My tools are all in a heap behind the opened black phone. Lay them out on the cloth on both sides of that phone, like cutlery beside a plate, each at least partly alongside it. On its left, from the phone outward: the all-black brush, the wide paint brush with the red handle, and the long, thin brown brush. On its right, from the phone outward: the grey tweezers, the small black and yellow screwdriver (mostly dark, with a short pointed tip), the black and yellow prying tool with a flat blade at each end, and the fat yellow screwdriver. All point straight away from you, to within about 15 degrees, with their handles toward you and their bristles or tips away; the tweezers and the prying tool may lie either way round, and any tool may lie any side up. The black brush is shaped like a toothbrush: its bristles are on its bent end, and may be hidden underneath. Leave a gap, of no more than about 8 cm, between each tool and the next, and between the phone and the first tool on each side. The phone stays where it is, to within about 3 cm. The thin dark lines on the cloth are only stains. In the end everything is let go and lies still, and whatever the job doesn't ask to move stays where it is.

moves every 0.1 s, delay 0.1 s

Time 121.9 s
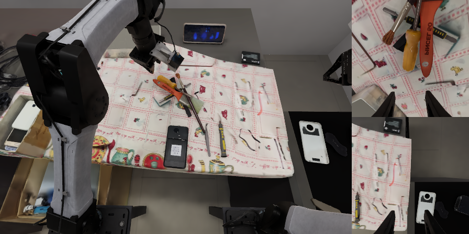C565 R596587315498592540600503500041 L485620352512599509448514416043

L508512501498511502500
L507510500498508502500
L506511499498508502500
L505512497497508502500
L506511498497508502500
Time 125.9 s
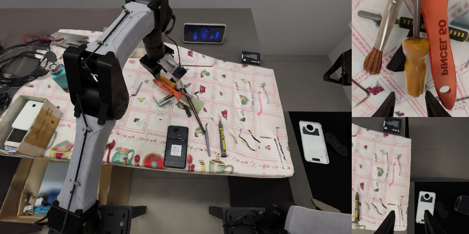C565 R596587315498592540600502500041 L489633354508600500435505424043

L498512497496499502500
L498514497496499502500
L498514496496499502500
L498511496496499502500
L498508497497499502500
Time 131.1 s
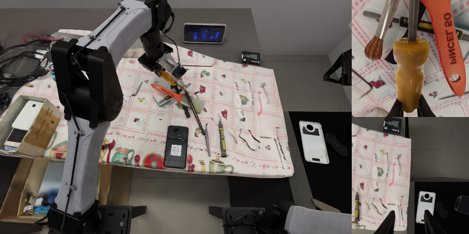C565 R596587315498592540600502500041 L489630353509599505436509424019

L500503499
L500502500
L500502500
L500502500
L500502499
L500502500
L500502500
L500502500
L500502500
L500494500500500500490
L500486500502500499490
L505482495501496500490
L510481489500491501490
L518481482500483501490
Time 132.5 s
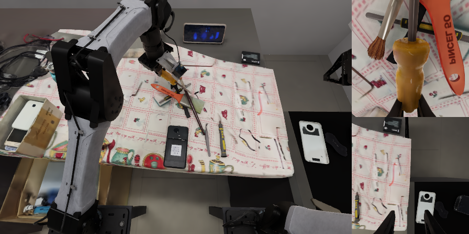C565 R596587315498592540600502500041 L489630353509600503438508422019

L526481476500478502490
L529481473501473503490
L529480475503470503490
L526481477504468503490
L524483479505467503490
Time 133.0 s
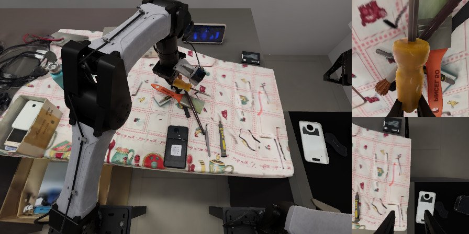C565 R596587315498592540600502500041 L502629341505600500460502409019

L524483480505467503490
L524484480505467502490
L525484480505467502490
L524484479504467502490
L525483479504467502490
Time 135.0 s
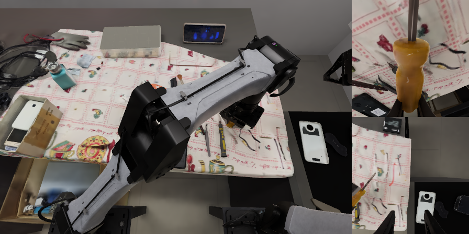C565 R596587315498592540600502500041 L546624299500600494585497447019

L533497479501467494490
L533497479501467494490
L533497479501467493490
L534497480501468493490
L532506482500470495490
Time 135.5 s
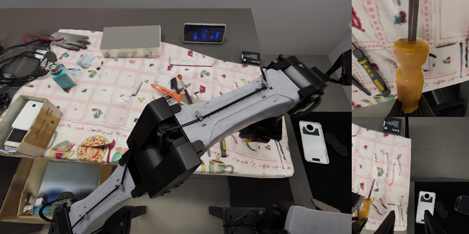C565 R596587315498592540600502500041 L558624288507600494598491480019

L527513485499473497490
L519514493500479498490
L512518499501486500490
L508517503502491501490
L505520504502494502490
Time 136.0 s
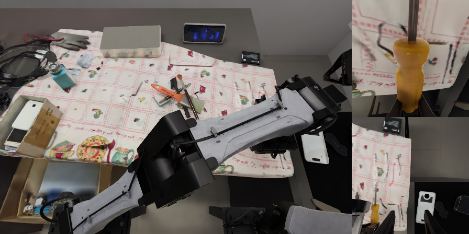C565 R596587315498592540600502500041 L564628283511599492599490502019

L503520503502495502490
L504515503503497501490
L504511502503497501490
L502512502502498503490
L501514502501499505490
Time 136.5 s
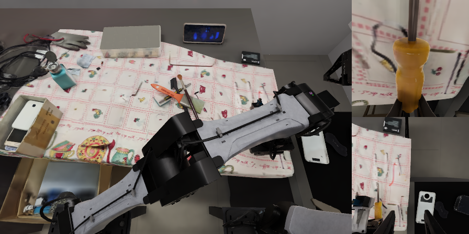C565 R596587315498592540600502500041 L565634283509599491600492505019

L500513502501499506490
L498508501501499506490
L496503500502499505490
L496501500502499504490
L496500500502499503490
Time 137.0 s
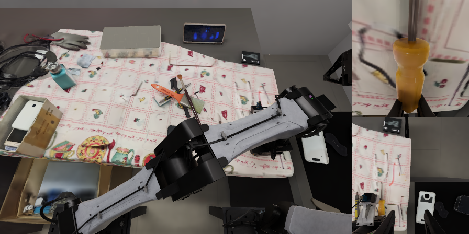C565 R596587315498592540600502500041 L565638284505599490600496506019

L498500501503499502490
L498501501503499502490
L498501501503500502490
L498501501502500501519
L498501502502500501519
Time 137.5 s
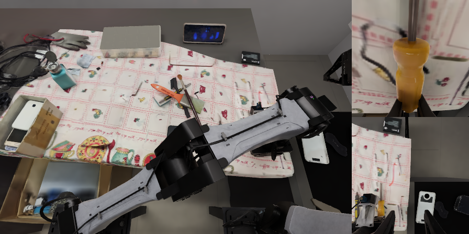C565 R596587315498592540600502500041 L566638283504599490600496506020

L498501503502499501516
L498500502
L497500502
L497500502
L498500502
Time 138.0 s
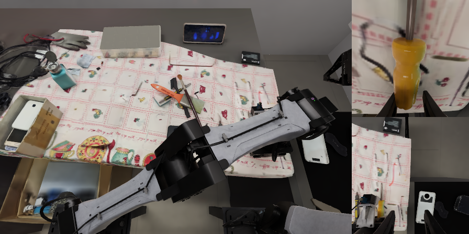C565 R596587315498592540600502500041 L565638283504600491600497506036

L498500502
L498500501
L499500501
L498500501
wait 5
L501488500501501496500
L501477500503501493500
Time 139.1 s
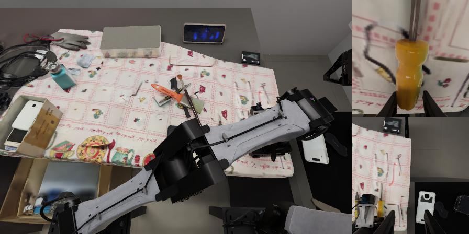C565 R596587315498592540600502500041 L565638283503600492600497506036

L494466506503499494500
L492456515505497493500
L486459524505495495500
L474469530505493499500
L467479532504492503500
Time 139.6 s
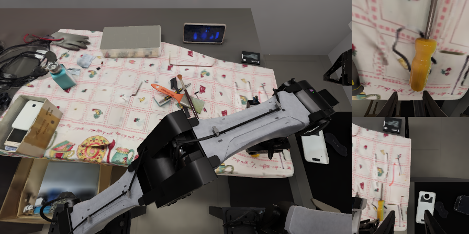C565 R596587315498592540600502500041 L558629287504600496599496510036

L473486524503494503500
L474486523504495501500
L473484523505495499500
L471481527507494498500
L480480528507495495500
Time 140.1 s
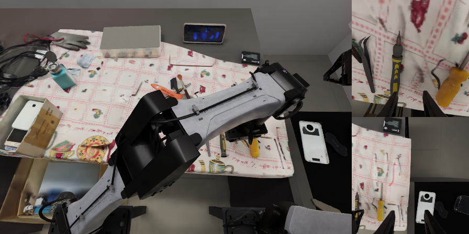C565 R596587315498592540600502500041 L543629296494600499598506520036

L481481530508495495500
L480484529508496496500
L475485531508495497500
L480485528508496497500
L482484528508496497495
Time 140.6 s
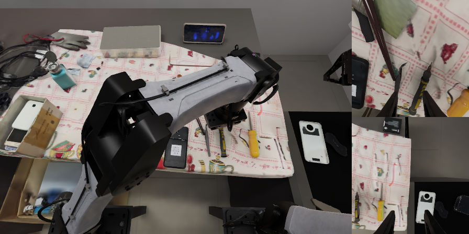C565 R596587315498592540600502500041 L530627305492600505596506529036

L484485525507497497495
L484486523507497497500
L486486522506497497500
L489486520506498496500
L494486517506499496500
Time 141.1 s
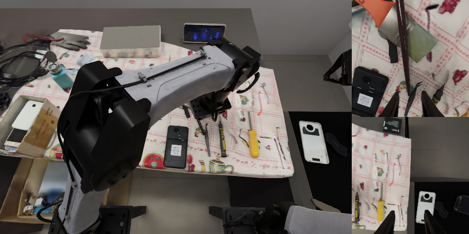C565 R596587315498592540600502500041 L522625312490599509594506534032

L496487514505499496500
L498486513505499496500
L498487513504500496500
L497487512504500497500
L497487512504499497500
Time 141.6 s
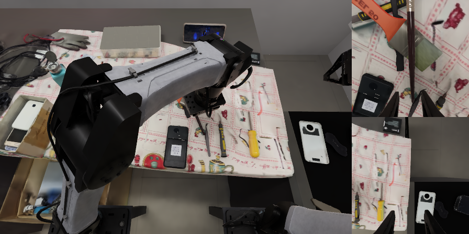C565 R596587315498592540600502500041 L519625315490599511593506536032

L498487511504499497500
L500487509504500496500
L502488508504500496500
L503488507503501496500
L505488507503501496500
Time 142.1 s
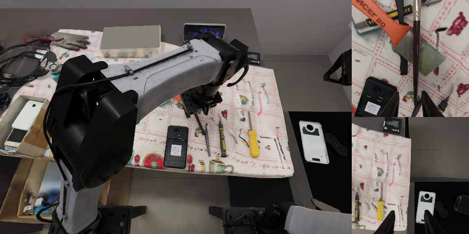C565 R596587315498592540600502500041 L517625316489599512593506537032

L505488507503501496500
L505488507503500496500
L505488507503500496500
L505489506503500496500
L505492504502500497500
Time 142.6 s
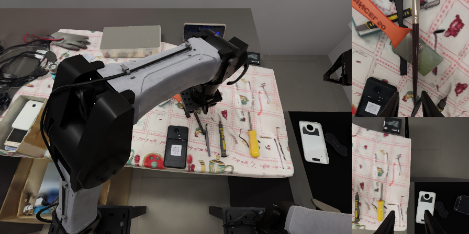C565 R596587315498592540600502500041 L517623317490599513593504537032

L504496502
L503499501
hold
L501502499
L500503498
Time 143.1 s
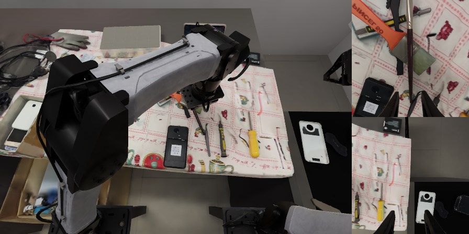C565 R596587315498592540600502500041 L518621318492599515593502537032

L500503498
L500503498
L500503498
L500503498
L499503499
L499503499
L499503499
L499502499
L499502499
L499502499
L499502499
L499512501
L499521503
L498521503
L498525504
L499524505
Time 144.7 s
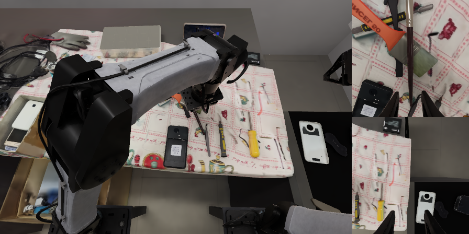C565 R596587315498592540600502500041 L518625318492599514593502537032

L499523505
L499522505
L499519504
L499515503
L499514503
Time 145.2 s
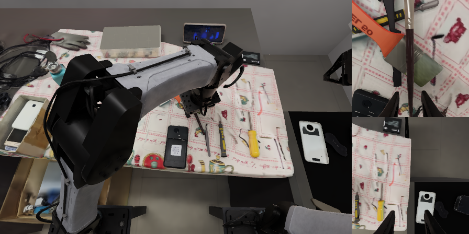C565 R596587315498592540600502500041 L518630319493599515593501537032

L498515502
L498517502
L497518502
L498514502
L498511501
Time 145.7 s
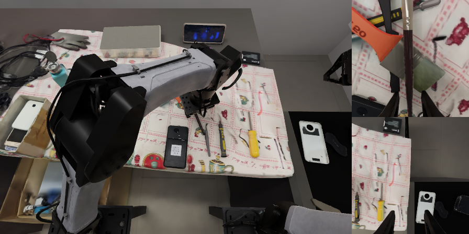C565 R596587315498592540600502500041 L518633320493599515593501537032

L498509500
L497508500
L497508499
L497508499
L497507500
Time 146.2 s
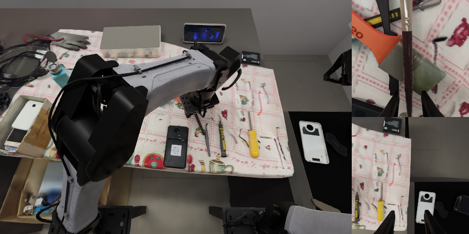C565 R596587315498592540600502500041 L518634320493599515593501537032

L499505500
L500502500
hold
hold
hold
L500500500500501500468
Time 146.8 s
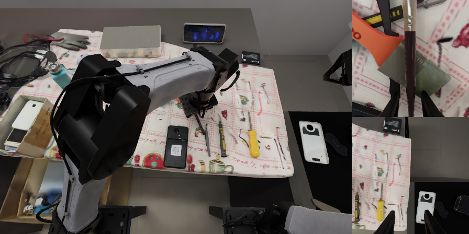C565 R596587315498592540600502500041 L517635320492599514593502537032

L500500500500501500468
L498500498500500501487
L498500498499500501492
L498500498499500501492
L498500498499500501492
L498500498
L498500498
L498500498
L498500498
L496493499
L493486500
L491479501
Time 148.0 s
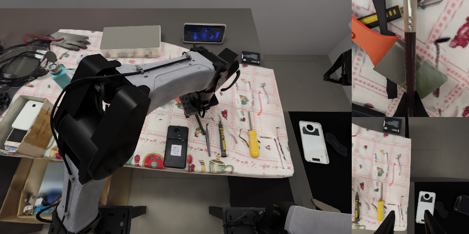C565 R596587315498592540600502500041 L517635320492599514593502536009

L491472504
L496473507503500498492
L502474509505500496492
L507476510506500495492
L509477511507500494492
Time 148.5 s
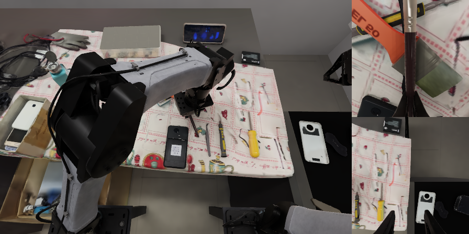C565 R596587315498592540600502500041 L513634318487599508593509536009

L509478512507500494492
L510478512507500493492
L510480512507500494492
L508486510505500495492
L505495506503500498492
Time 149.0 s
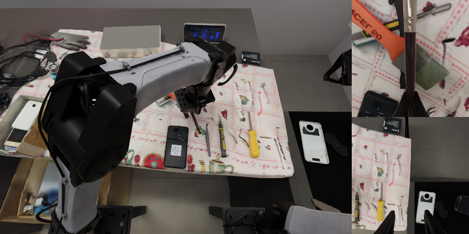C565 R596587315498592540600502500041 L515628320492599514593502536009

L501502502
L499504500
L499504500
L499504500
L498504499
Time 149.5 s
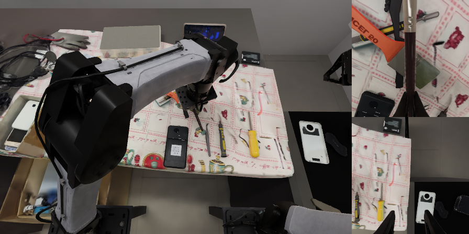C565 R596587315498592540600502500041 L515627321493599515593501536009

L498504499
L498504499
L498504499
L498504499
L498503499
L499503499
L499503499
L499503499
L499503499
L499503499
L499503499
L499502499
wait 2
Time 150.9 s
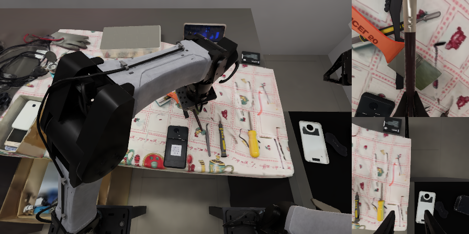C565 R596587315498592540600502500041 L515628321492599515593502536009

hold
L499495499
L498491499
L484490497499502499492
L471490495499504498492
L471489495499504497492
L471484497500506495492
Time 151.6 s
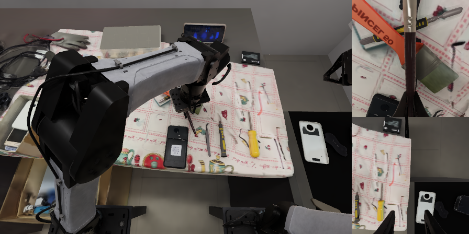C565 R596587315498592540600502500041 L505630318488599509593508535009

L475483498502508493492
L469487494501510493492
L477488496501508494492
L478488498501509493492
L477489498501509493492
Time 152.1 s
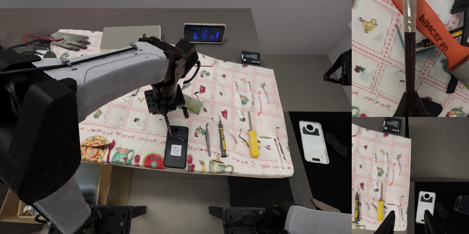C565 R596587315498592540600502500041 L492629317490599508596507529009

L469491494500510493492
L476489497501508494492
L477489497502509494492
L476490497502510494492
L469492494501511494492
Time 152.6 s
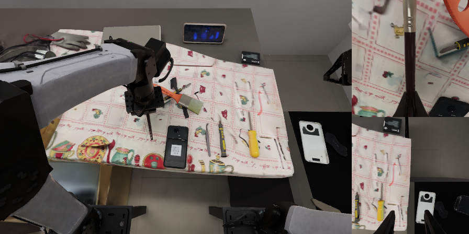C565 R596587315498592540600502500041 L477629313492600504598507521009

L475491497502508494492
L476491498502509494492
L476492497502511495492
L469493495501511495492
L475492497502509495492
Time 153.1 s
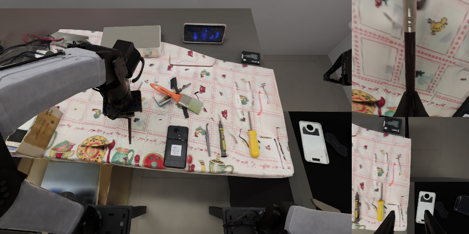C565 R596587315498592540600502500041 L462629311494600501599505514009

L475494497502510495492
L476496496502511496492
L475498496501510496492
L482497499502508496492
L492502502504507496492
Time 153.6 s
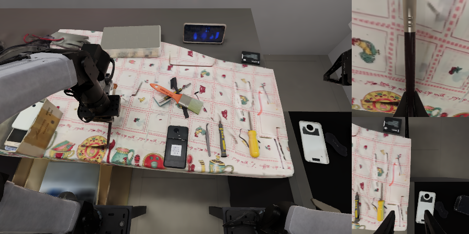C565 R596587315498592540600502500041 L448630308495600498600505507009

L498507502504506496492
L500509503504505496492
L500508506505503496492
L502507507505502496492
L503507506504502497492
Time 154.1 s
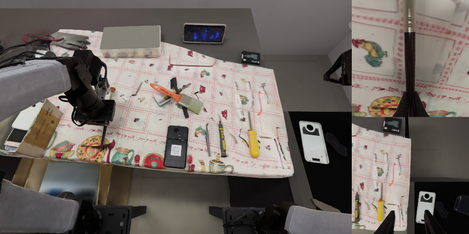C565 R596587315498592540600502500041 L446634307496600499600504502009

L504507506503501497492
L505507506503501497492
L505508505503501497492
L505507505503500497492
L505504505503500497492
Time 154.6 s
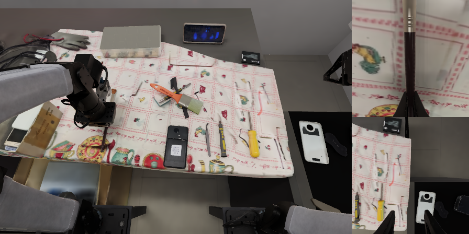C565 R596587315498592540600502500041 L446637307496600499600504501009

L505501505503500497492
L505500505503500497492
L505500504502500497492
L505500503502500497492
L504499503502500497492
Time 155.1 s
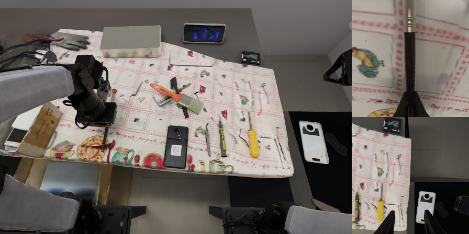C565 R596587315498592540600502500041 L446638308496600500600504501009

L503499502501500497519
L502499501501500498519
L501499501501500499516
hold
hold
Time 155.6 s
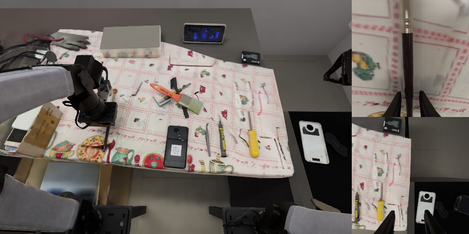C565 R596587315498592540600502500041 L447638308499600501600501501026

hold
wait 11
L500488500
L500477500
L503465502500503500500
L505458506500506500500
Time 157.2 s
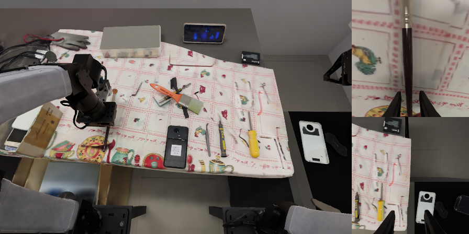C565 R596587315498592540600502500041 L447634308499600502600501501026

L512468508499514500500
L519481507497521501500
L525492506496526501505
L527497508495529501505
L525499510495529501505
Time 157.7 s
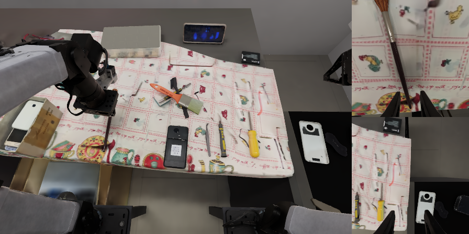C565 R596587315498592540600502500041 L453624312499600503598502478031

L524500512496529501500
L525499512497530501500
L526499512497530501500
L526500512497530501505
L526500512497530502505
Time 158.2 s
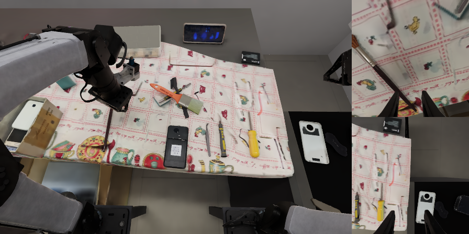C565 R596587315498592540600502500041 L462623317499600502584502446035

L525501512497530502500
L525500512497531502500
L525501512497531502500
L525501511497531503500
L525501510497531503500
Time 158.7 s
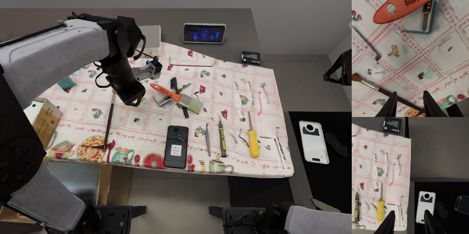C565 R596587315498592540600502500041 L472622322499600502559502419037

L525502510497530503500
L525502510497530503500
L525502510496530503500
L525503510496531503500
L525503509496531503500
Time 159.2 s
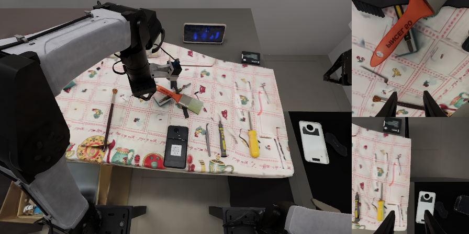C565 R596587315498592540600502500042 L481621327498600503526503404037

L525503508497531503500
L525503508497531504500
L524504507497530504500
L522504507497528503500
L517506503496523503500
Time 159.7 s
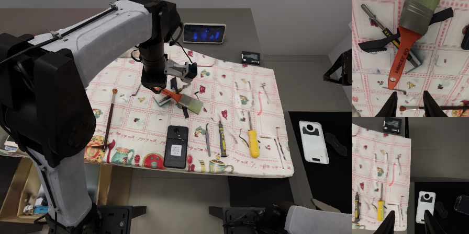C565 R596587315498592540600502500042 L490619332497600505491504401037

L514506502496519503500
L513506501496516503500
L513507501497515503500
L513507500497514503500
L511508499497512503500
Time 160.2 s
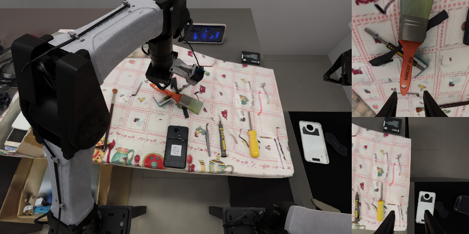C565 R596587315498592540600502500042 L494619334497600505472504404037

L511507500497511502500
L511508500497511502500
L509508500497508502500
L508508498496506502500
L506509497496504502500
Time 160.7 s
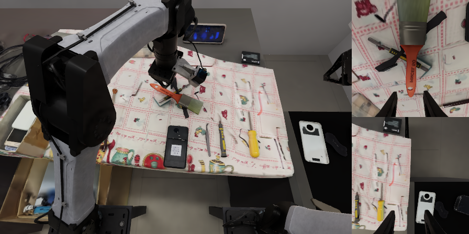C565 R596587315498592540600502500042 L496618335497600506463504407037

L505509496496503502500
L505509496497502502500
L505509496497502502500
L505508497497501501500
L503504498
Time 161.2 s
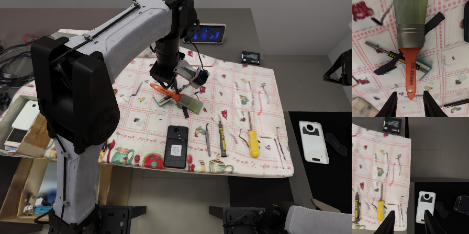C565 R596587315498592540600502500042 L497620334495600503460501408037

hold
hold
hold
hold
hold
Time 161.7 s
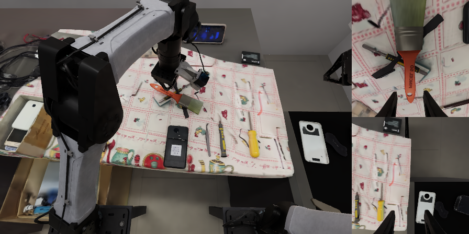C565 R596587315498592540600502500042 L497621334495600502460500408037

L500509500
L500518500
L499519500
L499520500
L500518503
L500518503
L500516503502500500500
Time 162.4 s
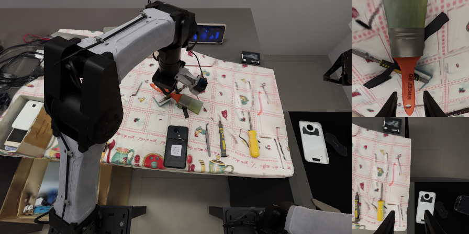C565 R596587315498592540600502500042 L497628333494600501460499408037

L500514502
L499512501
L498512501
L498512501
L498514500
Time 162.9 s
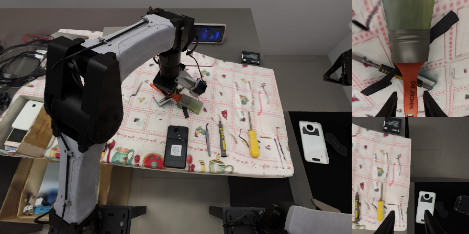C565 R596587315498592540600502500042 L497631334495600503460501408037

L497514500
L498511500
L498509500
L497508499
L497508498
